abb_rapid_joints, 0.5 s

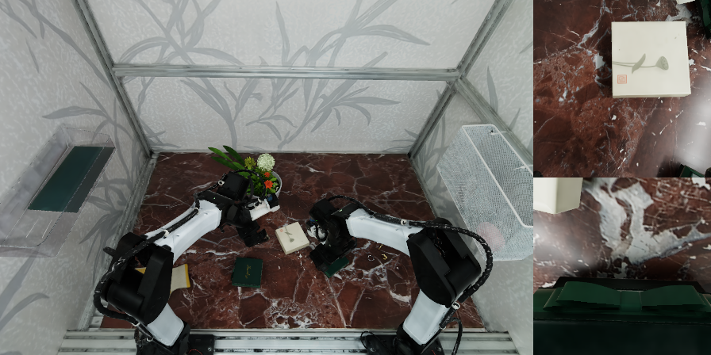R joints 34 103 63 -50 1 -2, 251 -139 29, -2 -2 -100, 58 -81 0, 94. L joints -24 93 65 -36 22 37, 318 89 122, 21 -51 -83, -92 -39 1, 95. Camera -114 75 885, 63 -1 -77, 0 -100 1
T_ROB_R: MoveAbsJ [33.6,103.2,63.0,-50.4,0.6,-2.0], vmax, fine, tool0;
T_ROB_R: g_MoveTo 94.3;
T_ROB_L: MoveAbsJ [-24.1,92.9,64.9,-35.7,21.8,37.2], vmax, fine, tool0;
T_ROB_L: g_MoveTo 94.7;

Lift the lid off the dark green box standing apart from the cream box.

T_ROB_R: MoveAbsJ [33.6,103.2,62.6,-49.7,1.0,-1.1], vmax, fine, tool0;
T_ROB_R: g_MoveTo 95.1;
T_ROB_L: g_MoveTo 95.2;
